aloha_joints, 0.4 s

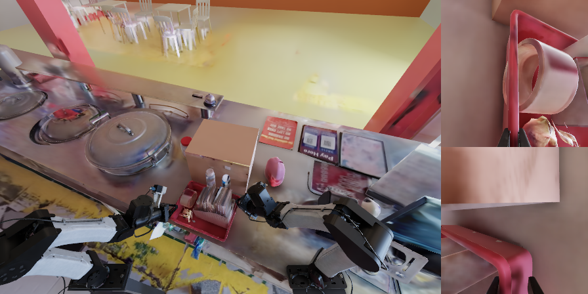R joints 43 89 33 13 -2 72, 272 -137 46, 51 52 -69, -27 -66 -70, 25. L joints -43 82 20 27 2 -36, 251 154 53, 57 -59 -58, -33 -80 50, 8. Camera -108 -70 836, 68 2 -74, 0 -100 -2
[-0.757, 1.438, 0.354, 0.466, 0.041, -0.636, 0.08, 0.752, 1.560, 0.575, 0.218, -0.031, 1.261, 0.26]

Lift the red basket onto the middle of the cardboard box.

[-0.757, 1.438, 0.354, 0.466, 0.041, -0.636, 0.05, 0.749, 1.573, 0.586, 0.228, -0.040, 1.257, 0.27]
